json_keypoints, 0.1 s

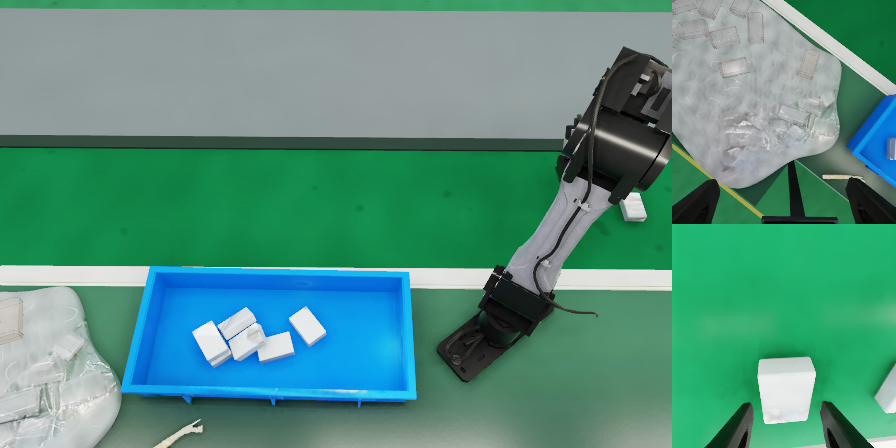R 74 -593 25, -17 0 -99, -59 -80 10, 50. L 275 354 295, 44 0 -90, 1 -100 0, 92. Camera -88 72 800, 42 -32 -85, -60 -80 0
{"right": {"points": [94.1, -593.1, 142.8, 94.6, -565.3, 20.9, 52.8, -621.5, 28.2]}, "left": {"points": [221.9, 354.0, 402.3, 275.3, 298.3, 294.7, 274.3, 410.3, 294.5]}}

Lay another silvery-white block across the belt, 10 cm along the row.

{"right": {"points": [95.1, -593.4, 146.9, 96.1, -565.3, 24.9, 53.5, -622.4, 32.4]}, "left": {"points": [221.8, 354.0, 402.4, 275.2, 298.3, 294.8, 274.2, 410.3, 294.6]}}
